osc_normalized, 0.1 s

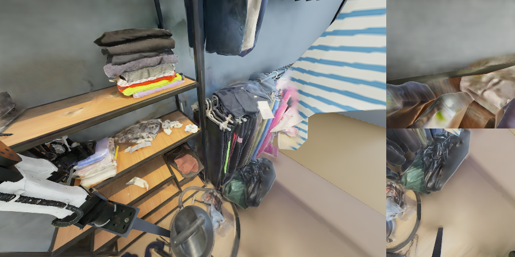R 271 -445 599, 47 0 -88, 1 -100 1, 94. L 205 657 405, 87 40 -29, 45 -88 14, 83. Camera -4 25 768, 71 23 -67, 21 -97 -11

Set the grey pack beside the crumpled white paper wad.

[0.000, 0.000, 0.000, 0.000, 0.000, 0.000, -1.00, 0.000, 0.002, 0.001, 0.002, 0.005, -0.001, -0.79]
